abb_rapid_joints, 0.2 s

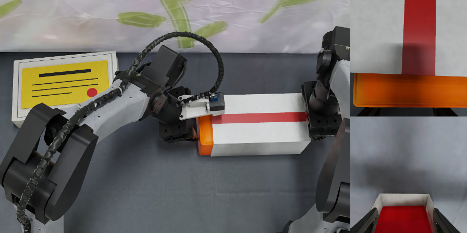R joints -15 98 66 -57 5 76, 285 -320 73, -1 -8 -100, -100 1 1, 74. L joints -34 110 68 -29 25 51, 298 -58 47, 1 -52 -86, -100 -1 0, 64. Camera -61 -6 954, 39 -2 -92, -4 -100 0
T_ROB_R: MoveAbsJ [-14.9,97.8,65.9,-57.3,4.7,75.7], vmax, fine, tool0;
T_ROB_R: g_MoveTo 74.4;
T_ROB_L: MoveAbsJ [-33.9,110.3,68.4,-29.0,25.3,50.8], vmax, fine, tool0;
T_ROB_L: g_MoveTo 64.0;

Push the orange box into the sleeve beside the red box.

T_ROB_R: g_MoveTo 74.6;
T_ROB_L: MoveAbsJ [-35.5,112.0,69.1,-29.3,23.6,49.9], vmax, fine, tool0;
T_ROB_L: g_MoveTo 64.3;
